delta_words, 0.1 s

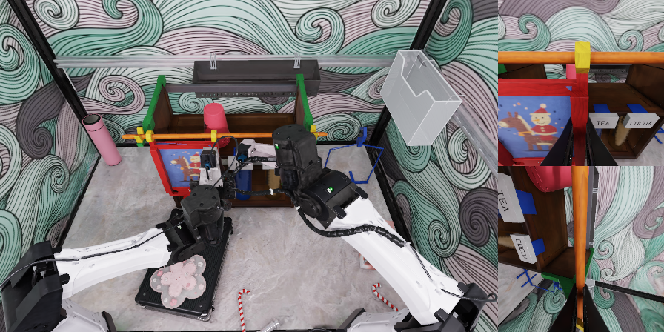R 81 463 488, -1 28 96, 0 -96 28, 9. L -89 544 479, 0 0 100, 100 0 0, 17. Camera 880, -1 76 65, 100 1 0

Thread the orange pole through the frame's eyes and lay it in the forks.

R right 1 down 2 near 1 tipnear 1 close 9 L down 3 tipaway 0 close 17
